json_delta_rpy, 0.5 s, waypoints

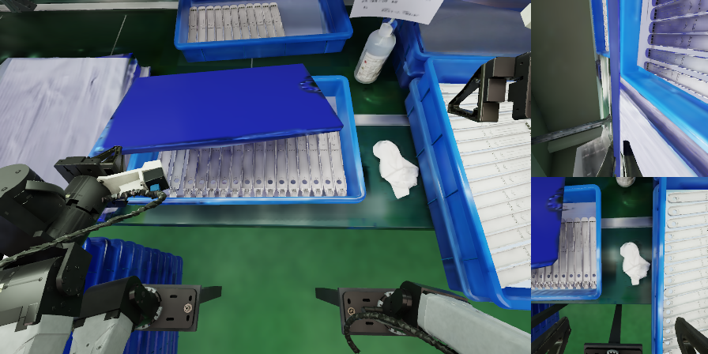R 270 -291 331, 45 2 -89, -1 -100 -3, 93. L 265 284 204, 93 3 -37, -37 -2 -93, 7. Camera 55 3 588, 39 1 -92, 2 -100 -1

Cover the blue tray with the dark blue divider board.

{"right": {"position": {"x": -0.1, "y": 0.0, "z": 0.0}}, "left": {"position": {"x": 1.1, "y": -26.6, "z": 7.8}, "rotation": {"roll": -1.5, "pitch": -3.2, "yaw": -10.4}, "grip": 0.00}}
